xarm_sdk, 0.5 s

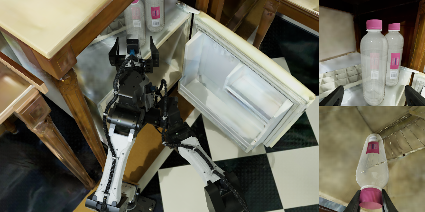R 250 254 294, 8 98 -16, 82 -16 -56, 30. L 338 237 563, 93 35 12, 36 -93 -1, 89. Camera -199 -26 1325, 43 15 -89, 33 -94 0
right.set_servo_cartesian([250.3, 254.3, 294.0, -106.2, -54.7, 8.8])
right.set_gripper_position(271)
left.set_servo_cartesian([337.7, 237.0, 562.6, -3.5, -83.2, -155.7])
left.set_gripper_position(809)

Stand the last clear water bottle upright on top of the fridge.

right.set_servo_cartesian([244.3, 156.2, 353.6, -88.0, -16.1, -3.2])
right.set_gripper_position(0)
left.set_servo_cartesian([337.7, 237.0, 562.6, -3.1, -83.1, -156.0])
left.set_gripper_position(817)
